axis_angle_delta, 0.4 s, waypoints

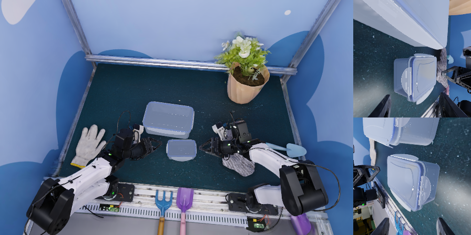R 203 -92 91, 9 81 -58, 12 -59 -80, 51. L 199 127 90, 47 -72 -52, 6 -56 83, 53. Camera -192 21 987, 52 2 -85, 8 -100 2

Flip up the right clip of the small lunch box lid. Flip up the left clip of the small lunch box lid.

right position: 0.9 0.0 -2.0; rotation: 0.62 0.34 -0.70 8.6; gripper: 5.2
left position: 0.0 -0.9 -1.9; rotation: -0.93 -0.25 -0.27 0.2; gripper: 5.4
